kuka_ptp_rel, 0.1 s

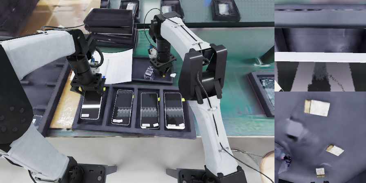R joints 19 153 143 -91 3 -12, 440 -92 29, -16 -11 -98, 51 -86 1, 11. L joints -3 107 77 -69 -1 -3, 299 213 69, -17 2 -99, -1 -100 -2, 76. Camera 50 2 551, 48 4 -88, 4 -100 -3

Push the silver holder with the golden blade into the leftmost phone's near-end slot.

R: PTP_REL {A1 0.03, A2 0.11, A3 0.47, A4 -0.47, A5 0.04, A6 0.04}
R: GRIP(0.0)
L: GRIP(59.7)
